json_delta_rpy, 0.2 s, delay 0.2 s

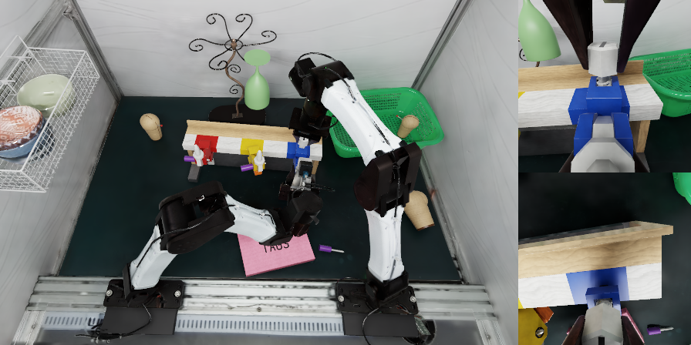R 386 -116 203, 12 7 -99, -24 -97 -9, 29. L 321 -107 143, 99 -9 -10, -10 -99 -6, 32. Camera -153 -1 861, 54 1 -84, 2 -100 0

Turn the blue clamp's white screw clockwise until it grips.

{"right": {"position": {"x": -0.4, "y": 0.1, "z": 0.3}, "rotation": {"roll": 2.4, "pitch": 1.9, "yaw": -21.3}, "grip": 0.28}, "left": {"position": {"x": 0.0, "y": 0.6, "z": -0.5}, "rotation": {"roll": 0.1, "pitch": -0.1, "yaw": -0.1}, "grip": 0.00}}
